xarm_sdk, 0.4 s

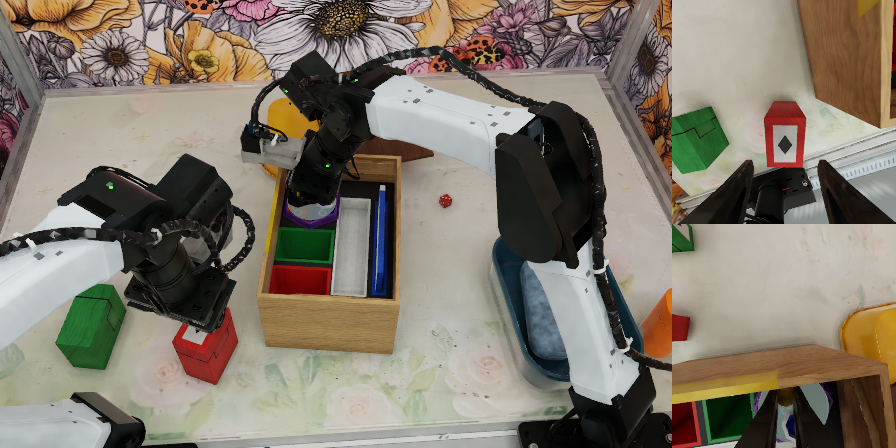R 361 66 112, 13 41 -90, 97 -26 3, 15. L 159 198 136, 15 -6 -99, -40 -92 0, 63. Camera -240 47 813, 61 -4 -79, -6 -100 0
right.set_servo_cartesian([361.3, 65.9, 112.4, 178.3, -25.4, 75.8])
right.set_gripper_position(142)
left.set_servo_cartesian([159.5, 197.8, 136.4, -179.9, -9.5, -23.5])
left.set_gripper_position(577)

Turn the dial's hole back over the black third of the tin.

right.set_servo_cartesian([343.9, 55.0, 110.3, 179.6, -25.3, 74.9])
right.set_gripper_position(0)
left.set_servo_cartesian([159.6, 197.8, 136.4, -179.9, -9.5, -23.5])
left.set_gripper_position(586)
